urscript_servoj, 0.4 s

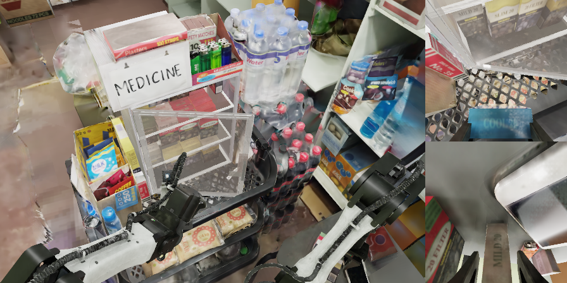R joints -68 129 62 -44 6 -16, 77 -466 -108, -24 30 -92, -77 -64 -1, 43. L joints -54 93 51 -10 -29 -32, 297 -34 80, 70 -13 -70, -20 -98 -2, 51. Camera -127 -4 855, 60 -20 -77, -30 -95 1
servoj([-1.1855, 2.2568, 1.0761, -0.7677, 0.1090, -0.2841]) # right
rq_move(138) # right
servoj([-0.9353, 1.6299, 0.8855, -0.1808, -0.5094, -0.5523]) # left
rq_move(118) # left

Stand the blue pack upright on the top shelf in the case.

servoj([-1.1767, 2.1298, 1.0887, -0.8896, 0.1021, -0.2869]) # right
rq_move(140) # right
servoj([-0.9360, 1.6224, 0.8911, -0.1913, -0.5106, -0.5531]) # left
rq_move(126) # left
